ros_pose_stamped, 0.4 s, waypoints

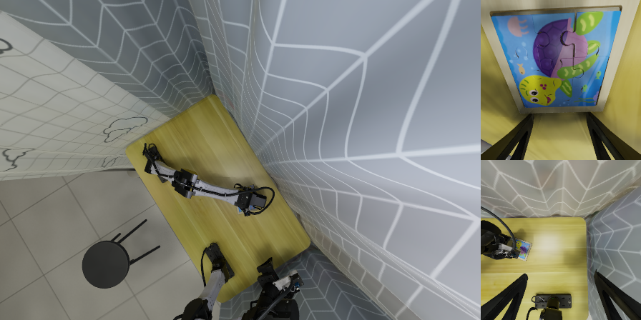R 272 -354 311, 47 -1 -88, -1 -100 1, 92. L 312 -60 13, -1 0 -100, -93 38 1, 73. Camera 368 55 1078, 2 3 -100, 84 -54 0
right_pose: {position: {x: 0.2723, y: -0.3536, z: 0.3112}, orientation: {x: 0.970, y: -0.002, z: 0.242, w: 0.005}}
right_gripper: {position: 0.0918}
left_pose: {position: {x: 0.3116, y: -0.0601, z: 0.0134}, orientation: {x: 0.559, y: -0.829, z: -0.002, w: 0.002}}
left_gripper: {position: 0.0726}

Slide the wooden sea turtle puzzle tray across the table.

right_pose: {position: {x: 0.2724, y: -0.3536, z: 0.3114}, orientation: {x: 0.970, y: -0.002, z: 0.243, w: 0.005}}
left_pose: {position: {x: 0.2886, y: -0.0848, z: -0.0029}, orientation: {x: 0.602, y: -0.798, z: -0.019, w: 0.010}}
left_gripper: {position: 0.0717}
